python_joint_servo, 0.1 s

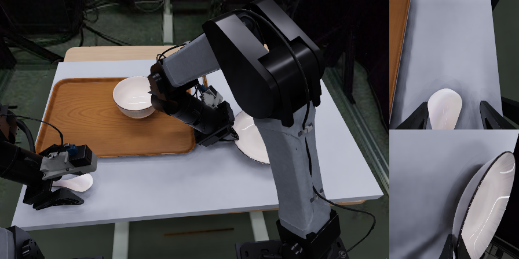R joints 33 125 76 -73 37 44, 281 -165 26, -2 -73 -69, 1 -69 73, 7. L joints 16 88 34 -48 34 109, 178 182 25, -1 -59 -81, -100 -2 2, 63. Camera -84 -5 564, 59 -10 -80, -10 -99 5
right.servo_j([0.582, 2.173, 1.327, -1.266, 0.643, 0.764])
right.gripper.move(0.007)
left.servo_j([0.281, 1.527, 0.589, -0.843, 0.601, 1.894])
left.gripper.move(0.063)

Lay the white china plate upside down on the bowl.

right.servo_j([0.565, 2.051, 1.314, -1.269, 0.619, 0.726])
right.gripper.move(0.000)
left.servo_j([0.339, 1.480, 0.701, -1.009, 0.619, 1.955])
left.gripper.move(0.064)
